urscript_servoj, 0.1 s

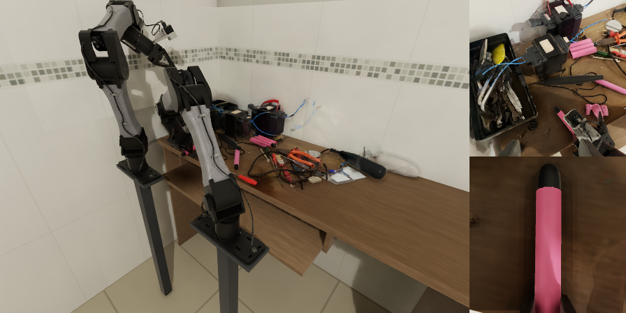R joints 71 130 97 -40 25 53, 221 216 15, 47 11 -88, 25 -97 1, 20. L joints 45 75 98 -92 47 62, 244 307 346, 69 -33 -65, -43 -90 1, 47. Camera -314 -545 490, 64 59 -49, 68 -74 0
servoj([1.2448, 2.2759, 1.6979, -0.6927, 0.4337, 0.9224]) # right
rq_move(201) # right
servoj([0.7908, 1.3059, 1.7118, -1.5976, 0.8153, 1.0763]) # left
rq_move(124) # left

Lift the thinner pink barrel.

servoj([1.2390, 2.1975, 1.6814, -0.7356, 0.4225, 0.8819]) # right
rq_move(236) # right
rq_move(127) # left
